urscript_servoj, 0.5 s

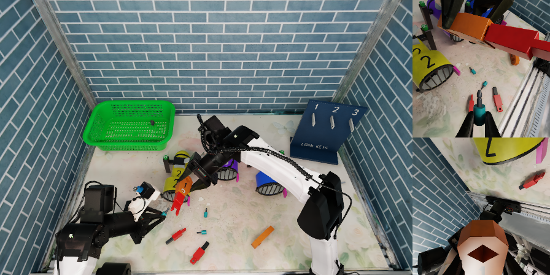R joints 44 116 111 -61 -48 75, 242 108 227, -33 73 -60, -46 -67 -58, 40. L joints -2 38 44 -61 45 27, 152 178 204, 37 -72 -59, -76 -60 25, 12. Camera -106 45 886, 63 0 -78, -1 -100 0
servoj([0.7735, 2.0180, 1.9370, -1.0580, -0.8432, 1.3095]) # right
rq_move(148) # right
servoj([-0.0350, 0.6568, 0.7633, -1.0686, 0.7804, 0.4777]) # left
rq_move(223) # left

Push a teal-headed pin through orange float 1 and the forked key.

servoj([0.7619, 2.1674, 2.0024, -1.2271, -1.0490, 1.2178]) # right
rq_move(255) # right
servoj([-0.1184, 0.7198, 0.7311, -0.9280, 0.8244, 0.5320]) # left
rq_move(255) # left
